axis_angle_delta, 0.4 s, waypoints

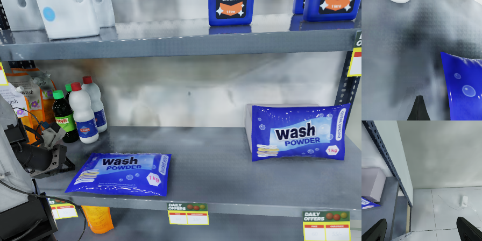R 271 -597 318, 84 -2 -54, -3 -100 -1, 92. L 269 408 26, 63 -29 -72, 0 -93 38, 0. Camera -242 -2 440, 88 14 -45, 13 -99 -6

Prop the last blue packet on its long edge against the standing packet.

left position: 0.3 -0.6 0.4; rotation: -0.65 -0.58 -0.50 2.2
